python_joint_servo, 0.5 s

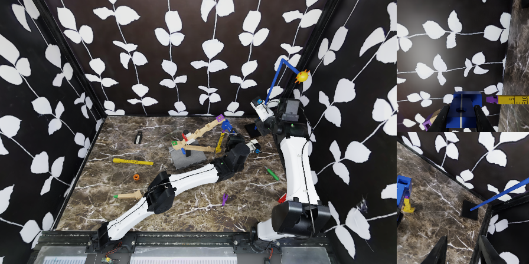R joints -8 85 94 -47 -14 -40, 422 -324 327, 79 12 -60, 42 -82 38, 39. L joints -65 149 136 9 -61 92, 417 -218 240, 100 -5 -5, -4 9 -99, 29. Camera -118 -48 892, 64 -1 -77, 0 -100 1
right.servo_j([-0.148, 1.489, 1.640, -0.817, -0.237, -0.692])
right.gripper.move(0.039)
left.servo_j([-1.133, 2.596, 2.366, 0.158, -1.070, 1.600])
left.gripper.move(0.029)

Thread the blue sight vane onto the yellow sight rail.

right.servo_j([-0.148, 1.489, 1.638, -0.817, -0.237, -0.692])
left.servo_j([-1.131, 2.584, 2.300, 0.208, -1.068, 1.595])
left.gripper.move(0.000)
